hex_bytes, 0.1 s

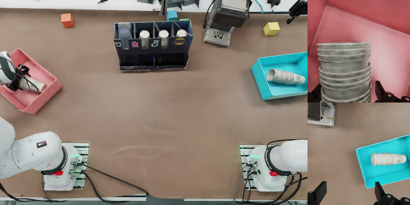R 633 630 575, -3 100 -7, 99 2 -14, 87. L -738 1002 461, -11 99 3, 32 0 95, 88. Camera 1033, 2 95 32, 100 -2 0

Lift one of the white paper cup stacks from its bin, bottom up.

8008008008008008000007FD7FC807800800800000
